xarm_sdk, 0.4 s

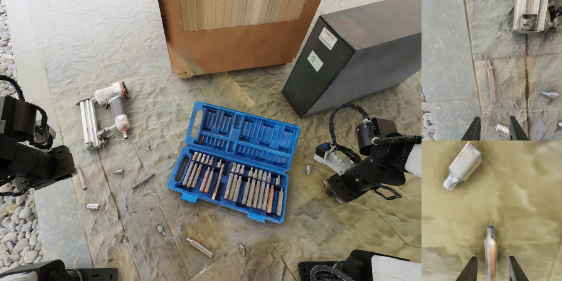R 202 -356 16, 0 -1 -100, 44 -90 1, 31. L 241 351 87, 20 9 -98, 39 -92 0, 29. Camera 56 0 566, 49 -2 -87, -2 -100 1
right.set_servo_cartesian([201.7, -355.9, 16.1, 179.6, 0.3, 25.8])
right.set_gripper_position(280)
left.set_servo_cartesian([240.7, 351.1, 87.2, -179.8, -12.7, 22.9])
left.set_gripper_position(260)

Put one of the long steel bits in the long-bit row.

right.set_servo_cartesian([202.1, -354.3, 15.0, 179.8, 0.2, 24.9])
right.set_gripper_position(250)
left.set_servo_cartesian([240.7, 351.1, 87.2, -179.9, -12.7, 23.0])
left.set_gripper_position(255)
